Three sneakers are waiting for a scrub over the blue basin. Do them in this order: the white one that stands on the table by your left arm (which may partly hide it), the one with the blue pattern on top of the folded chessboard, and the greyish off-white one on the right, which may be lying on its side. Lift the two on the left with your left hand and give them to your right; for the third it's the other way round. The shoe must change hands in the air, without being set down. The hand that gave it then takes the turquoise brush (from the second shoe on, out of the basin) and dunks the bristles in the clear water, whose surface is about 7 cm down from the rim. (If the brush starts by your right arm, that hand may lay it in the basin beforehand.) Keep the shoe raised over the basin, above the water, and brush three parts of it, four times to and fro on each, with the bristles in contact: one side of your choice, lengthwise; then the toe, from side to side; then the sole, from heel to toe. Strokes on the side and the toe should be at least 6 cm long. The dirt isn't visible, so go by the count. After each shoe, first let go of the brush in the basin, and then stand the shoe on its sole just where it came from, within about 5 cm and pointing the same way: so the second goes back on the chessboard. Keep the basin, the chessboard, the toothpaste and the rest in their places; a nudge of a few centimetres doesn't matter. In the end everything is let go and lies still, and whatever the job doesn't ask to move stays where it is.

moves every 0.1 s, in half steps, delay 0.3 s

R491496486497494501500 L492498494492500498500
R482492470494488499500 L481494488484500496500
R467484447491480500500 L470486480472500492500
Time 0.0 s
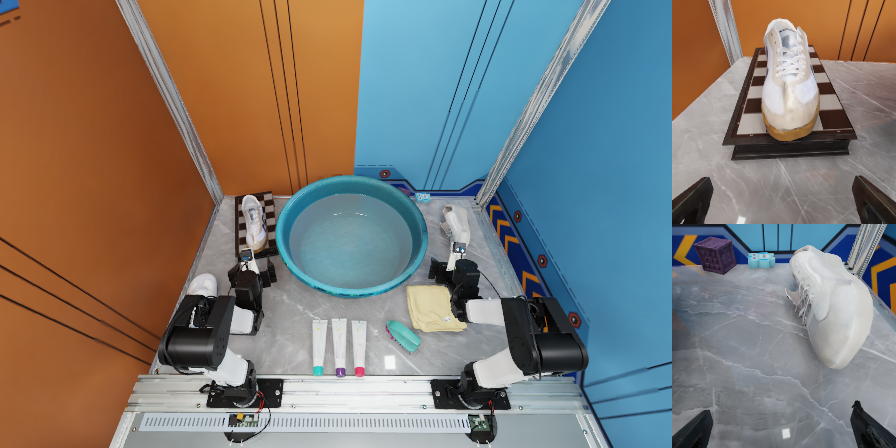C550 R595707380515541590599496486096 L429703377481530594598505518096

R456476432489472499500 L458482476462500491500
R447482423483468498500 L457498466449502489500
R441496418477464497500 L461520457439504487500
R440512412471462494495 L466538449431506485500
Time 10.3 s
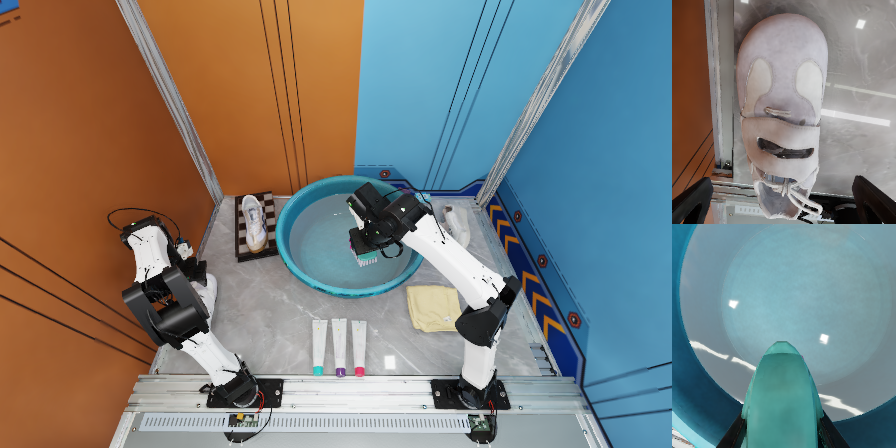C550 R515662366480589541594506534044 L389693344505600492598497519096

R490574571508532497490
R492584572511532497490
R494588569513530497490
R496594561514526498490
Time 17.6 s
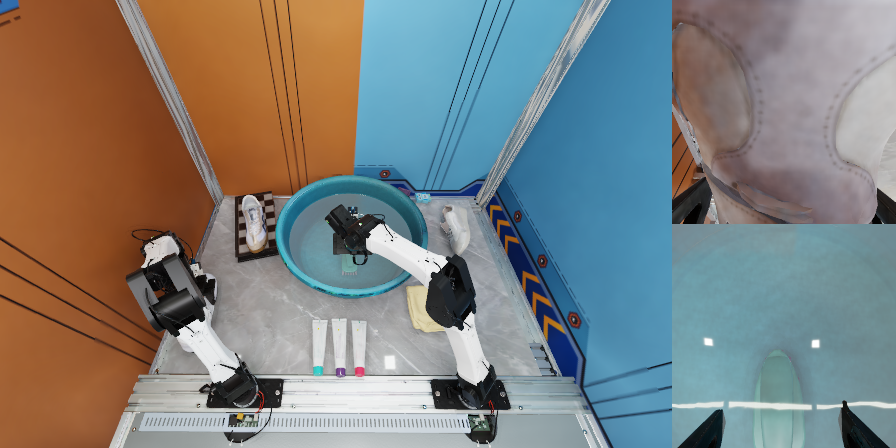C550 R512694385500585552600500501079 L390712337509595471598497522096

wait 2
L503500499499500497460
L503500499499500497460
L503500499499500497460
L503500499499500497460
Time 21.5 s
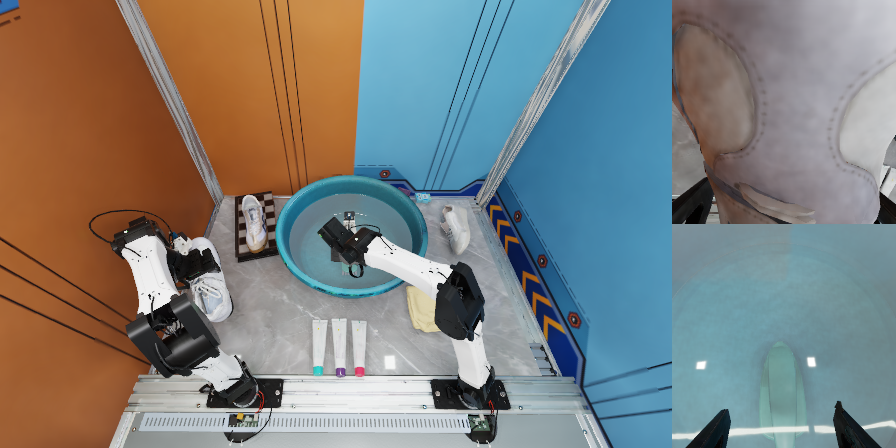C550 R510689379505574567600495498070 L408677347524594524587468538094

R504450484527508505500 L535382550547476493490
R505448482529508506494 L540378550548476491490
R505446482530508507494 L542376549547476488490
R507446483531510505500 L542376549547476488490
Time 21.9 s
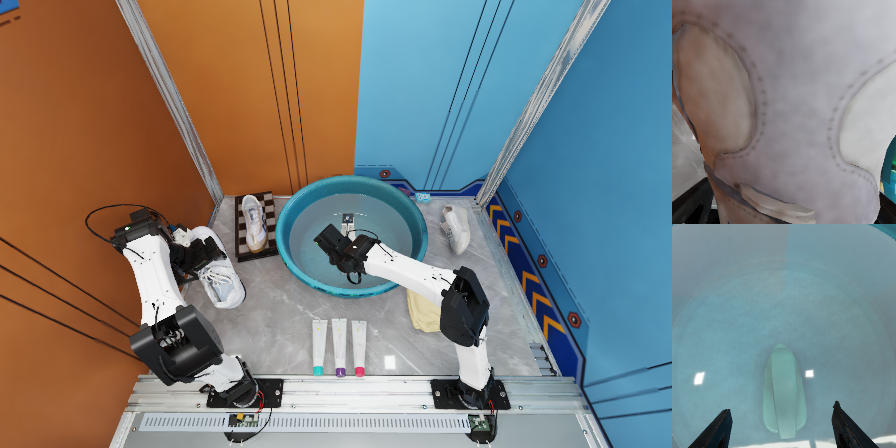C550 R509685376507567574600494496070 L415667352529589537579457543094

R505442482531510505500 L548374552549476487490
R505442482533510506500 L551376553550474486490
R507446481530510507500 L547378553551474488490
R510446480530510507495 L548380559557472489490
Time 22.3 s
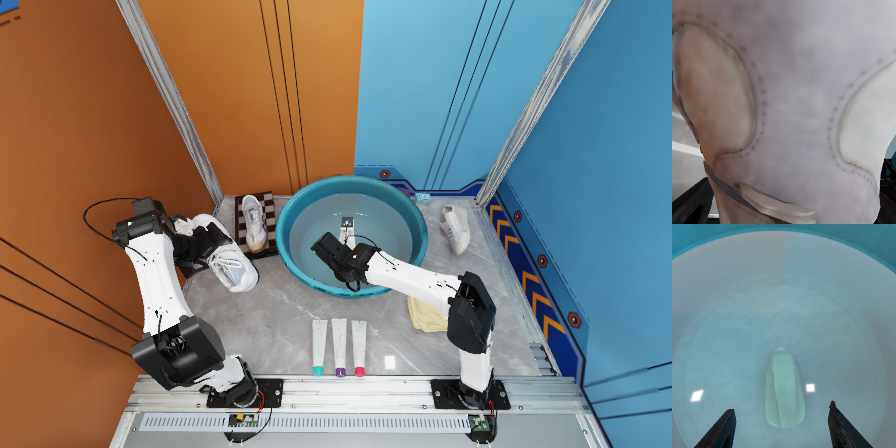C550 R508680373508559581600495494064 L423658357534582546568445548094

R510442480532510508495 L550382564562470489490
R513442480533508510495 L558392571565468488490
R513440480535508511500 L558398575566466489490
R512440481535508511500 L553406581570462491490
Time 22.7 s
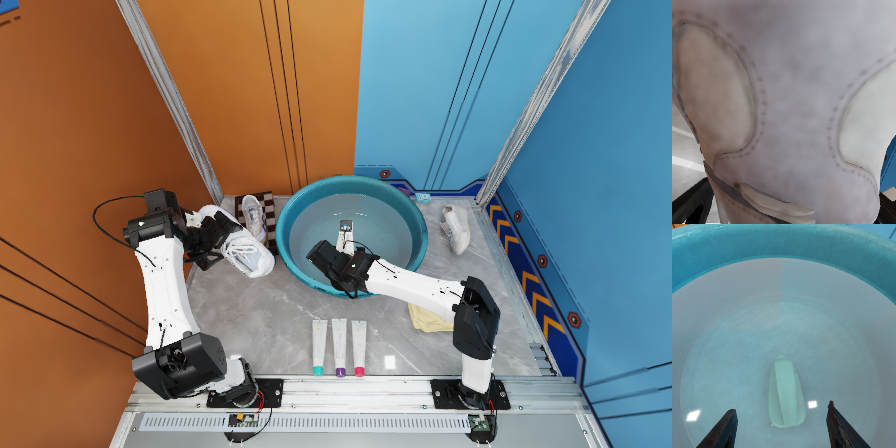C550 R508676370510549587600495492060 L434650362536574557557434549094

R511440483535508511500 L546404585573458493490
R513442484534506513494 L545400587580454494490
R515446483532506512494 L543390590585452492490
R514446487531504514500 L535380585586454490490
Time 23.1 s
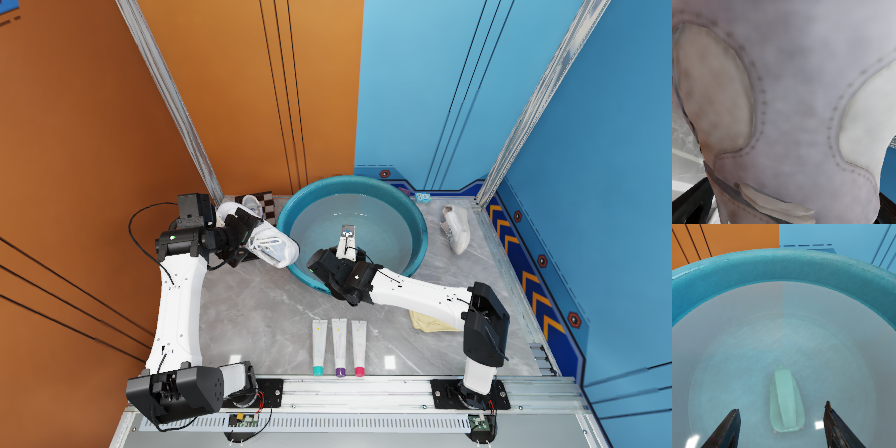C550 R508671367510537592599500489058 L449653367536566566547426549094

R510452489523504512500 L505364573579460491490
R508464493516504508500 L480350560574466491490
R507470495510504507500 L466346548569470493490
R509478496508502506500 L470356536562478494490
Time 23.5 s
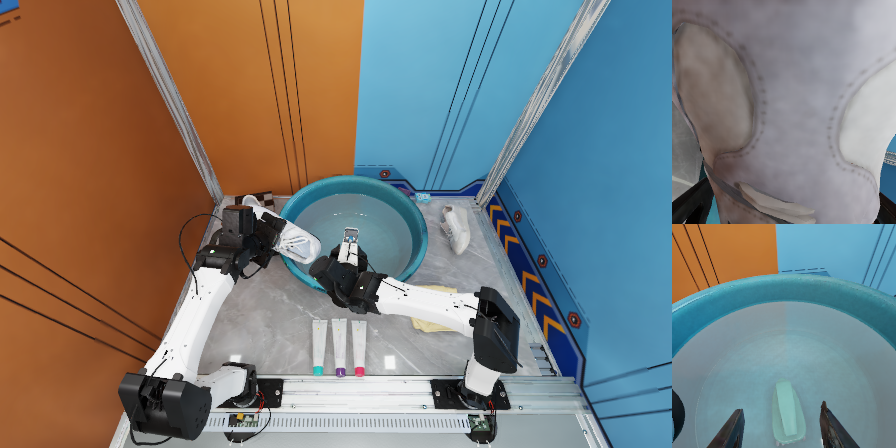C550 R509667366510526596599504489053 L462659373530559575542421545094

R508472493513500509500 L503374538565476491490
R510464489520500510500 L534384543574472489490
R511460488523498512500 L558396548578470484490
R507456495524498515495 L567402544576472479490
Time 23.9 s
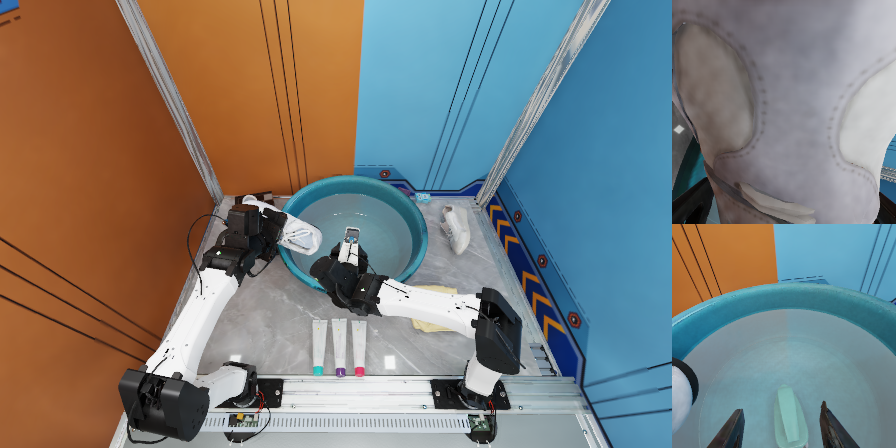C550 R509665366510524597599506488053 L459655377524553581538418542094

R504458500524496515495 L549394544575468476490
R503458504521496516500 L538386540575466473490
R504462505518496514500 L525382535571468471490
R505468503514498512500 L507378531564472472490
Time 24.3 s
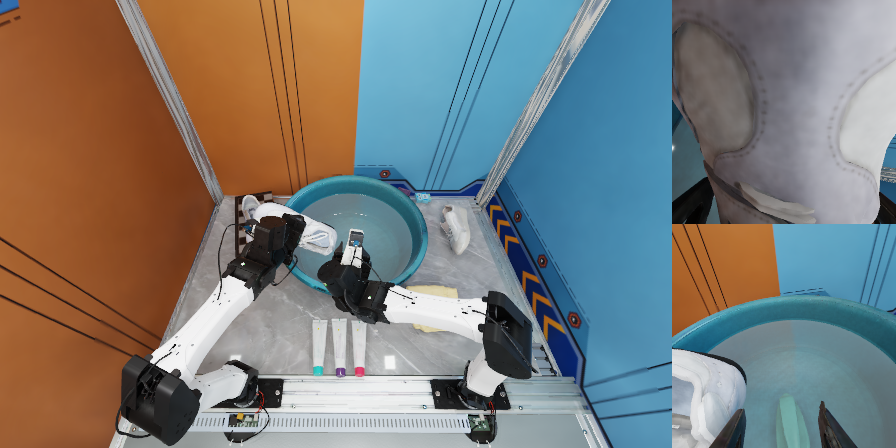C550 R510662365508515599599511491049 L475660378522542588539413532094

R505472503512498511500 L501378523558476471490
R505476503509498509500 L502382517553478471490
R507480504510496507500 L505390512550480472490
R507484504508496506500 L507400508547484475490
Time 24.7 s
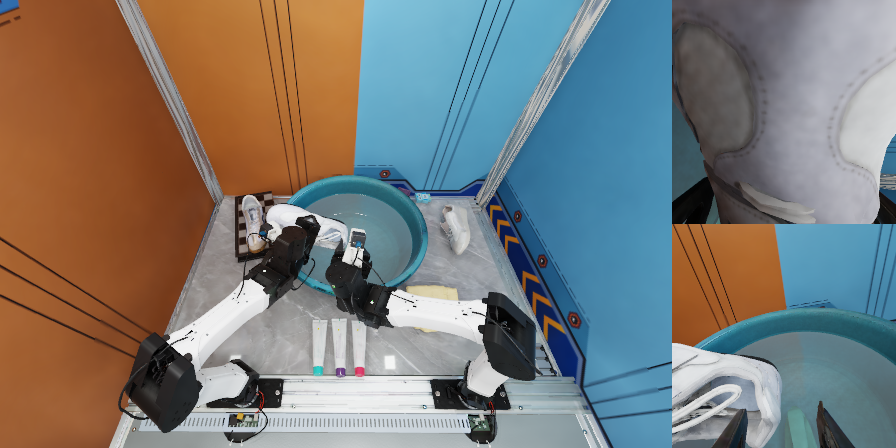C550 R509659366506508600599515493049 L480659381517530594535409523094

R507486504506496505500 L503406508544484476490
R506484505505496507500 L501404507542484475490
R505486507505496507500 L501402507542486475490
R505488507505496507500 L502402505542486475490
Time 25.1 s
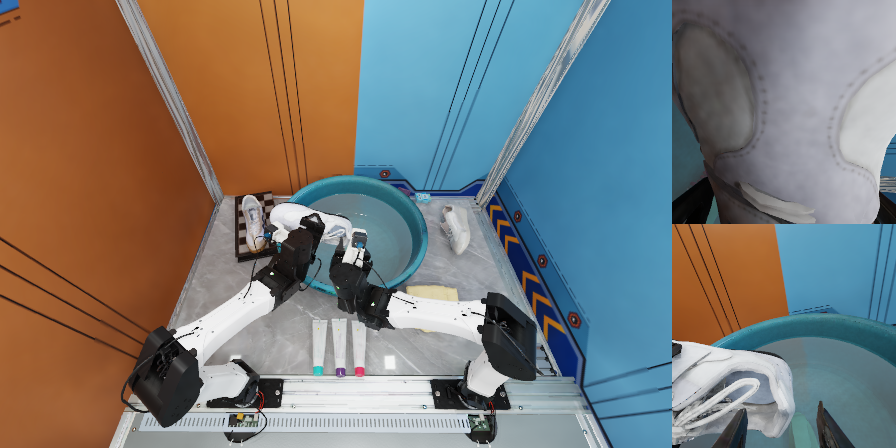C550 R509657366505505600598517494049 L483658381515525596533408519094

R504490505504496505500 L495404506541486474490
R503492504503494504500 L490404506538486475490
R502496501501494503500 L487404507535486475490
R502498501501494503500 L486404506535488475490
